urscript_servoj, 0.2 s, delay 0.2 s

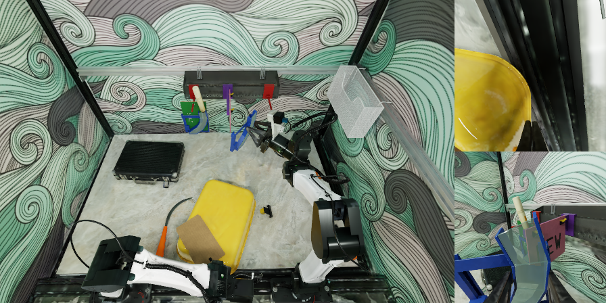R joints 4 94 63 44 -47 11, 457 -150 351, 61 78 14, 79 -61 -6, 34. L joints -94 107 72 -57 -21 13, 36 -20 48, 35 1 -94, -89 31 -33, 0. Camera -126 -55 908, 64 0 -77, -1 -100 0
servoj([0.0620, 1.6436, 1.0915, 0.7602, -0.8290, 0.1998]) # right
rq_move(159) # right
servoj([-1.6335, 1.8703, 1.2547, -0.9894, -0.3709, 0.2244]) # left
rq_move(255) # left

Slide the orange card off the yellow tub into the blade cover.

rq_move(255) # right
servoj([-1.6304, 1.8703, 1.2618, -0.9714, -0.3996, 0.2272]) # left
